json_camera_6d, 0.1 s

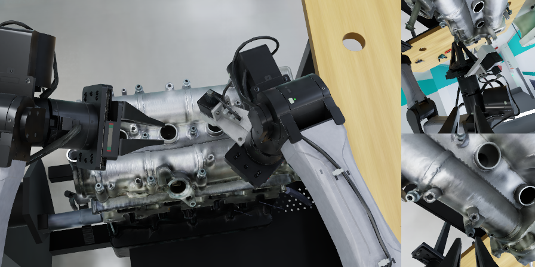R 82 44 820, -9 30 95, 66 -70 29, 18. L -62 -1 684, 84 9 54, 8 -100 4, 19. Camera 987, 1 -44 -90
{"right": {"position": [0.082, 0.044, 0.820], "rotation": [-0.747, -0.651, 0.137, 0.659, -0.696, 0.285], "gripper": 0.018}, "left": {"position": [-0.062, -0.001, 0.684], "rotation": [-0.541, -0.007, 0.841, 0.076, -0.996, 0.040], "gripper": 0.019}}

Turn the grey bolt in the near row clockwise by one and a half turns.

{"right": {"position": [0.084, 0.043, 0.820], "rotation": [-0.748, -0.648, 0.143, 0.658, -0.698, 0.281], "gripper": 0.019}, "left": {"position": [-0.062, -0.001, 0.684], "rotation": [-0.540, -0.008, 0.841, 0.075, -0.996, 0.038], "gripper": 0.020}}
